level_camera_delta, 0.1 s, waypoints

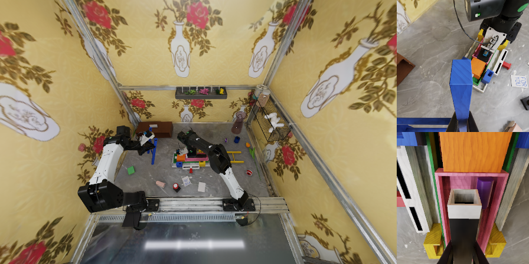R -42 812 457, 13 99 4, -4 -3 100, 22. L -300 641 426, 63 67 39, 53 0 -85, 10. Camera 893, 0 76 65, 100 1 0

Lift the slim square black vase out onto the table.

R501466509504502511478 L500499500500499500490
